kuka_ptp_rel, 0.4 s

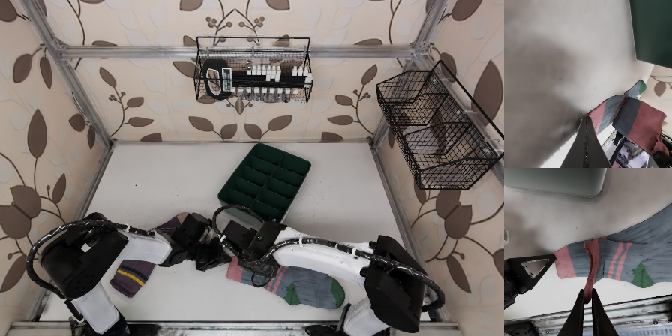R joints 61 88 60 -54 11 81, 172 -69 99, 24 4 -97, -34 -93 -12, 9. L joints -39 99 34 10 26 -57, 224 27 12, 11 -67 -74, 12 -73 68, 0. Camera -139 -60 892, 64 1 -77, 1 -100 -1

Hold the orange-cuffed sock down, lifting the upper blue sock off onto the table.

R: PTP_REL {A1 -1.72, A2 -1.96, A3 2.92, A4 -6.02, A5 0.79, A6 4.35}
R: GRIP(0.0)
L: PTP_REL {A1 0.21, A2 0.00, A3 0.02, A4 -0.12, A5 0.12, A6 0.20}
